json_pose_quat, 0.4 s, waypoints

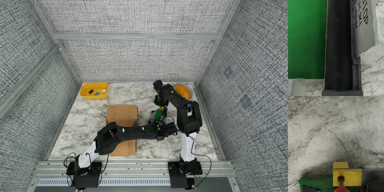R 416 -190 100, 23 -8 -97, -29 -96 1, 14. L 241 -178 77, 60 -18 -78, -29 -96 0, 21. Camera -125 -52 873, 63 -1 -78, 0 -100 0
{"right": {"position": [0.416, -0.190, 0.100], "rotation": [0.022, 0.982, -0.145, 0.122], "gripper": 0.014}, "left": {"position": [0.241, -0.178, 0.077], "rotation": [0.049, 0.932, -0.136, 0.331], "gripper": 0.021}}

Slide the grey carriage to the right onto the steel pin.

{"right": {"position": [0.418, -0.191, 0.087], "rotation": [0.028, 0.983, -0.144, 0.114], "gripper": 0.000}, "left": {"position": [0.240, -0.177, 0.075], "rotation": [0.047, 0.934, -0.140, 0.325], "gripper": 0.009}}
